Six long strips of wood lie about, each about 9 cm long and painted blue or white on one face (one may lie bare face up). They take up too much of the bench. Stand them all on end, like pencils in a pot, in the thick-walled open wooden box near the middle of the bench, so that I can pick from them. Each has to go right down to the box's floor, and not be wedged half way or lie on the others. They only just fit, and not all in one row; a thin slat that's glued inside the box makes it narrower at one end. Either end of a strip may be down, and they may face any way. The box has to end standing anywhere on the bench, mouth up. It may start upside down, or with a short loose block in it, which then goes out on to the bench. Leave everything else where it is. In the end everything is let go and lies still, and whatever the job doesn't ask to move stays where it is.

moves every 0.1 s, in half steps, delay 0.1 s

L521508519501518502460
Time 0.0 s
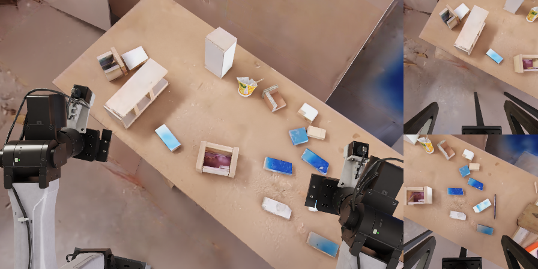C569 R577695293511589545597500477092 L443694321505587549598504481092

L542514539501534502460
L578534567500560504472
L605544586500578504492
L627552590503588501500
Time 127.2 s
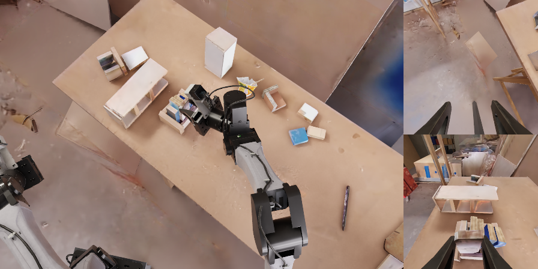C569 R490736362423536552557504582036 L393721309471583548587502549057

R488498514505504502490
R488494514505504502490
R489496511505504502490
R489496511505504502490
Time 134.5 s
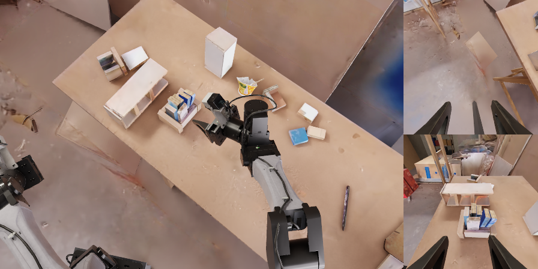C569 R501728353423535554559504581057 L393721309471583548587502549057

hold
hold
hold
hold
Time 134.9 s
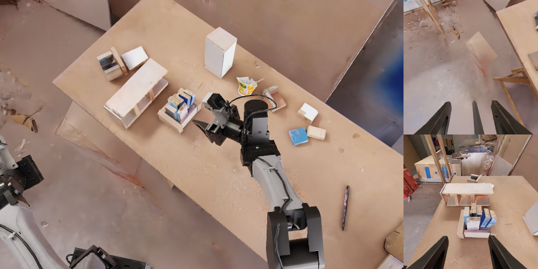C569 R501728353423535554559504581057 L393721309471583548587502549057

done
